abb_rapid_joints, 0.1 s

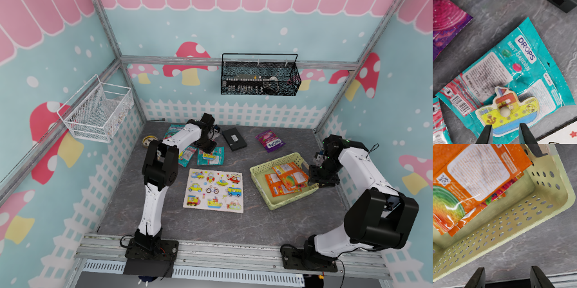R joints -11 89 74 -76 0 -1, 261 -354 144, -2 0 -100, -17 -98 1, 43. L joints -21 126 106 -52 3 12, 466 122 79, 26 -16 -95, -54 -84 0, 25. Camera -117 55 833, 64 3 -77, 6 -100 1
T_ROB_R: MoveAbsJ [-10.8,88.8,74.0,-75.6,0.0,-0.6], vmax, fine, tool0;
T_ROB_R: g_MoveTo 43.3;
T_ROB_L: MoveAbsJ [-20.5,126.2,106.1,-52.2,3.4,11.8], vmax, fine, tool0;
T_ROB_L: g_MoveTo 24.6;

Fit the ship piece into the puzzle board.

T_ROB_R: g_MoveTo 44.1;
T_ROB_L: MoveAbsJ [-20.7,130.2,107.6,-52.1,2.6,11.0], vmax, fine, tool0;
T_ROB_L: g_MoveTo 25.2;
